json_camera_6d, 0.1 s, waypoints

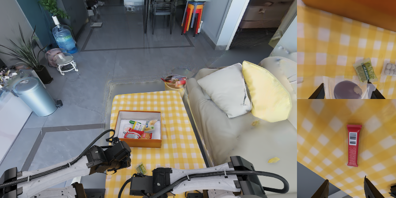R 17 451 603, -10 80 59, 70 -36 61, 48. L -126 324 730, 24 39 89, 95 -30 -12, 58. Camera 859, 0 -68 -73
{"right": {"position": [0.017, 0.451, 0.603], "rotation": [-0.704, -0.472, 0.530, 0.703, -0.360, 0.613], "gripper": 0.048}, "left": {"position": [-0.126, 0.324, 0.730], "rotation": [-0.221, -0.869, 0.443, 0.947, -0.300, -0.118], "gripper": 0.058}}

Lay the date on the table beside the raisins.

{"right": {"position": [0.019, 0.481, 0.626], "rotation": [-0.708, -0.512, 0.487, 0.706, -0.530, 0.469], "gripper": 0.048}, "left": {"position": [-0.153, 0.381, 0.769], "rotation": [-0.343, -0.698, 0.628, 0.939, -0.253, 0.231], "gripper": 0.056}}
